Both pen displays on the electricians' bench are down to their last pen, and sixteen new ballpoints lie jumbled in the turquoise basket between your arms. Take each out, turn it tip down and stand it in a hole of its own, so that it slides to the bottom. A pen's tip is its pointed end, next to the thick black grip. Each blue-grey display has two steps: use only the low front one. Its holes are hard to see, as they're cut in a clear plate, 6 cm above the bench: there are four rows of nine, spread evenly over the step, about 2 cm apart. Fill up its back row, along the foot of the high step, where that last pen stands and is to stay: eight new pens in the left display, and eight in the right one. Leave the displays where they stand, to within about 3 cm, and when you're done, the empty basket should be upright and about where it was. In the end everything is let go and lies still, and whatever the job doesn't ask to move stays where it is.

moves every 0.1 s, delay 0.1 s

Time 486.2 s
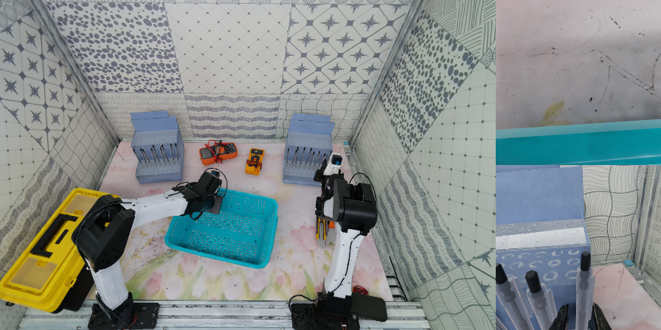C551 R581701414515505599599506484018 L464714376516586549596500470008

R497475483497500500500 L496503500
R498473487495500500500 L498502499
R498481485491500501500
R499489486490500501500
R499498487489500501500
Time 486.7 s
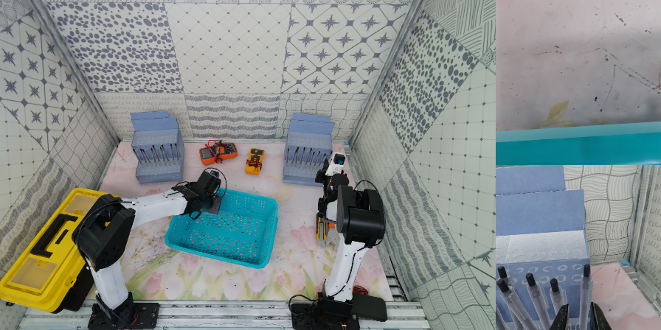C551 R580689409515506599599507484018 L464714376515586549595500470008

R499503488489500501500
R499504489490500501500
R499501489491500501500
R499498490492500501500
R499496489492500500500
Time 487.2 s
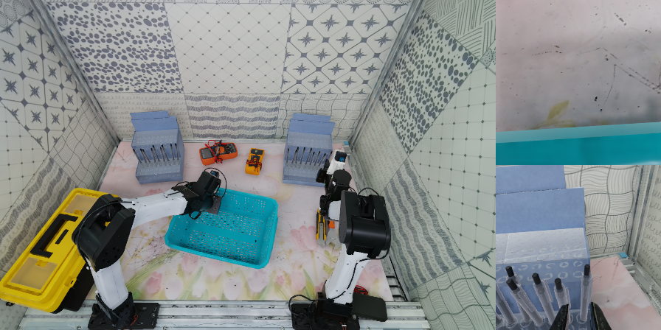C551 R579688407515514598598507484018 L464714376515586549595500470008

R499498491494500500500
R500500493495500500500
R500502494496500500500
R500502494496500500500
R500499495
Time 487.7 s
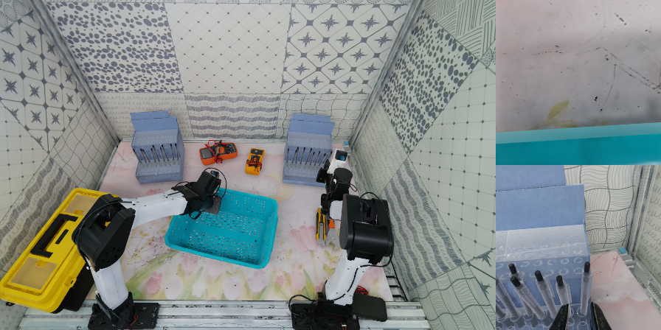C551 R579688406515518597598507483018 L464714376515586549595500470008

R500498495
R500497496
R499499497
R499502498
R500502499
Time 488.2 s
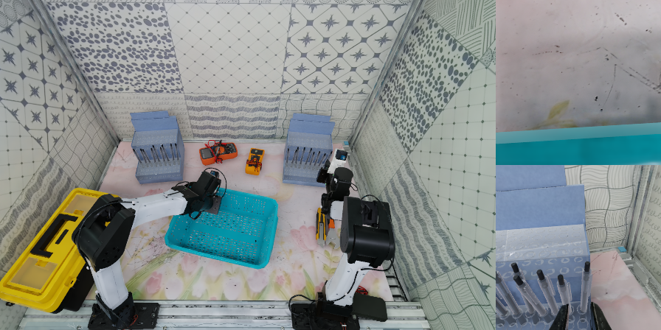C551 R579688405515520597598507483018 L463714376515586549595501470008

R500501499
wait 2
R500498501
R500498501
R500497501
R500498501
R500498501
R500498501
R500498501
R500498501
R500498501
R500498501
R500498501
hold
R497495498501500499515 L500497498
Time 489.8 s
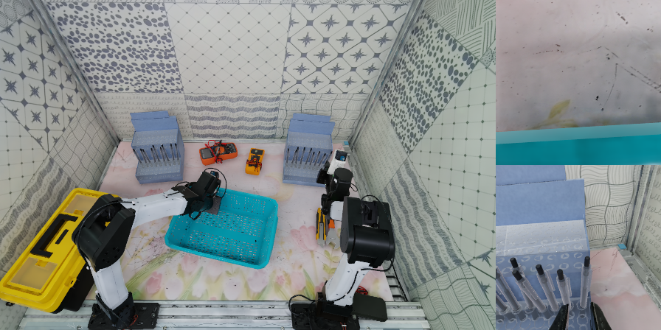C551 R579688405515521597598506483018 L463714376514586549595501470008

R494493496500500499515 L500495496
R485487489499500499508 L498488493
R478487482497500498500 L497480491
R473493478495500498500 L498464493
R475501477493501498500 L501451495
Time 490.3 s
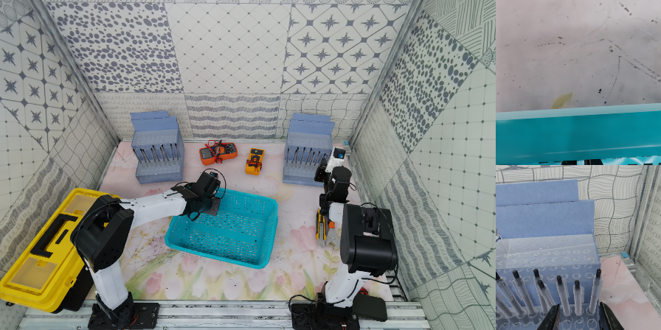C551 R572679401513516598599505486032 L462713373513587547595502470008

R485511482492503499500 L503455498503500498500
R487517482491503499500 L502450502504499498500
R486518481491503498500 L497450501504498498500
R486517482491503498500 L496451502504498498500
R485514482493503498500 L486452505509496498500
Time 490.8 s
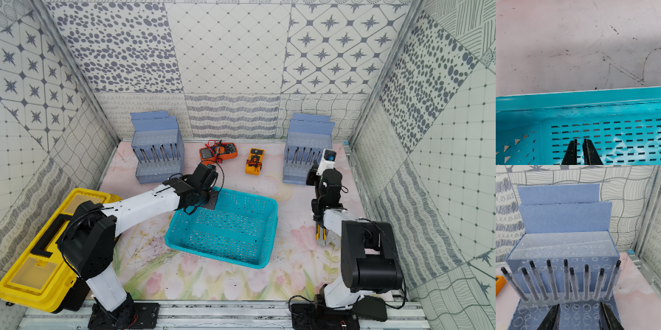C551 R563678395513520597599503487032 L461699374513586549596502471008

R487513483493503498500 L476455509513494498500
R488516483493503498500 L470458511515493498500
R492515486493503498500 L462467514516492498525
R497515489493503499500 L460473518518493498525
R499515491494503499500 L459477520519493498513
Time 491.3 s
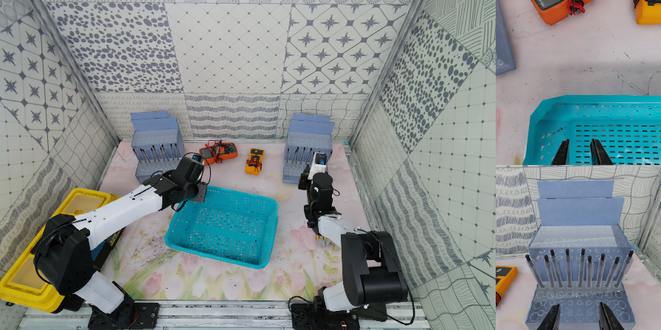C551 R557678391513521597599501486032 L449688376510579561598504480032

R500515492494503499500 L474478518516496498500
R500515494495502499500 L475477520518496498500
R502514495495502499500 L473478521520496497500
R503513495496502500500 L464481521521495498500
R502512496496501500500 L459478524523494497500
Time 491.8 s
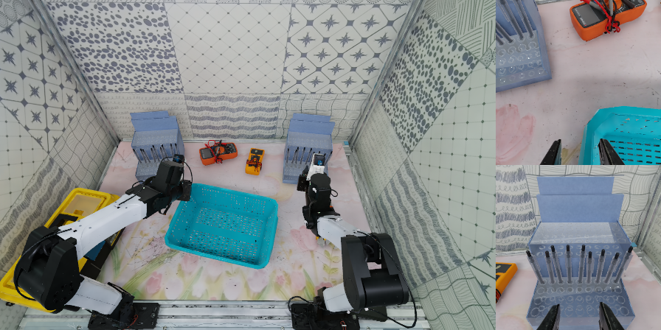C551 R556678390515523596599500485032 L435689380504569572599506489032

R502512496496501500500 L461473526525495497500
R502510497496501500500 L464472526526495497500
R501507498 L466471525526496497500
R501504499 L471470524525497497500
R500502499 L475469522524499497500
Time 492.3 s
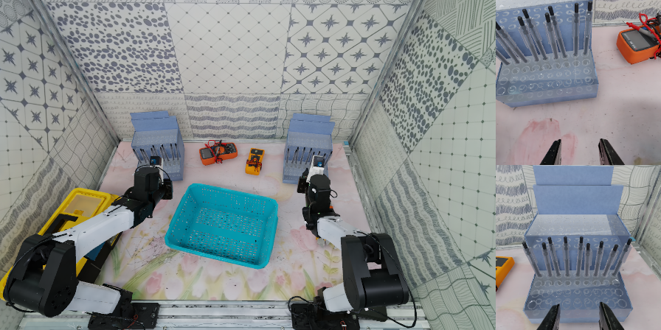C551 R557681389516526595599499484032 L416689387494554584600507503032

L481469520522500497500
L490473516518501498500
L493476514516501499500
L495481513514501499500
L493486511512501499500
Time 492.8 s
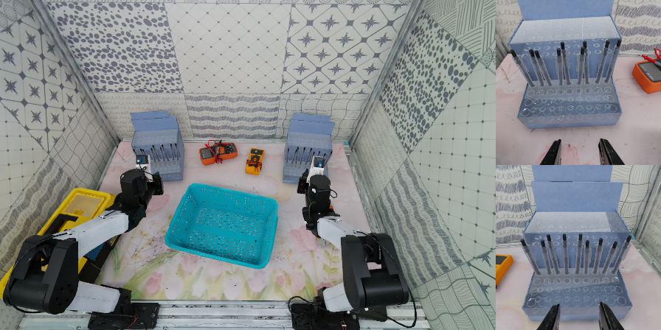C551 R557682389516527595599499484032 L409685391491540591600504508032

L493487510511501499500
L494486509511501499500
L495485509511501500500
L496486508511501500500
L497487508510501500500
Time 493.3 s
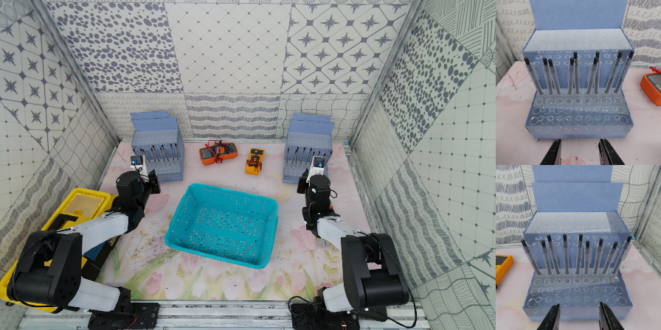C551 R557681389516527595599499484032 L405684393489533594599502511032

L498487507509501500500
L500487506507502500500
L501487505506502500500
L502489504505502500500
L502490504505502500500
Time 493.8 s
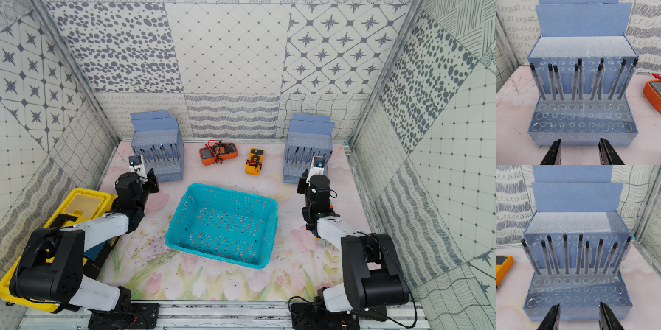C551 R557681389516527595599499484032 L404684393488530595599502512032

L502490504505502500500
L502492503504502500500
L502495502
L501498501
hold
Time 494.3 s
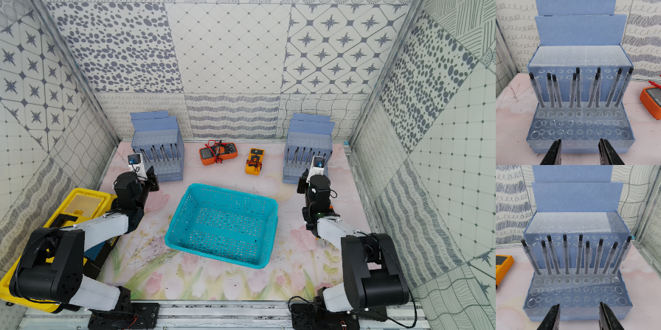C551 R557681389516527595599499484032 L404681394490526596599501510032

hold
hold
hold
hold
hold
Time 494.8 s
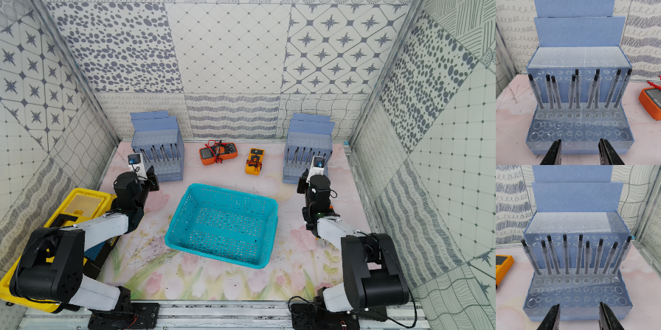C551 R557681389516527595599499484032 L404681395490526596599501510032

hold
hold
hold
hold
hold
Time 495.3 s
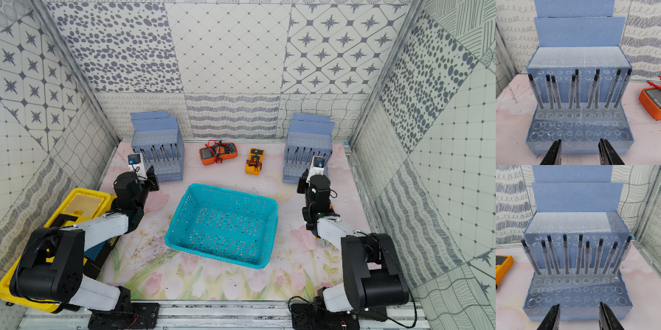C551 R557681389516527595599499484032 L404681395490526596599501510032

hold
hold
hold
hold
hold
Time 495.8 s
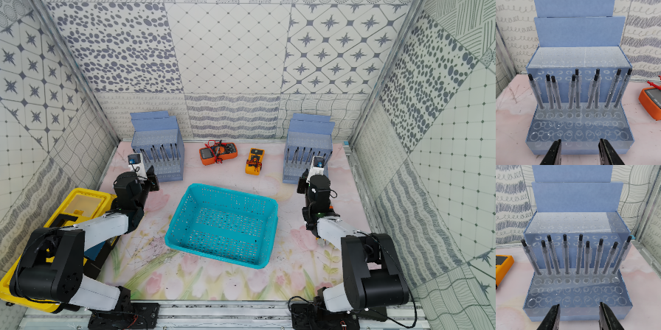C551 R557681389516527595599499484032 L404681395490526596599501510032

done
